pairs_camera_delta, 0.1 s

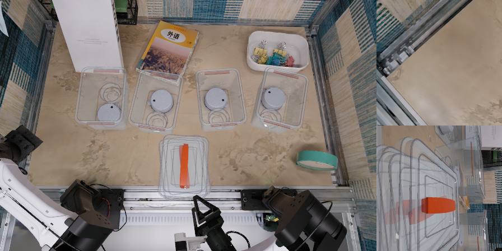R 24 248 723, -52 -66 54, 4 -65 -76, 87. L -473 69 665, -33 0 94, 65 -72 23, 87. Camera 877, 3 -29 -96

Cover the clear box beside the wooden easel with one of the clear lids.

R: position x=+4 y=-10 z=+4 rotation rx=+4.1 ry=+0.0 rz=-0.4 grip=+1 | L: rotation rx=+0.0 ry=+0.0 rz=+0.1 grip=-1
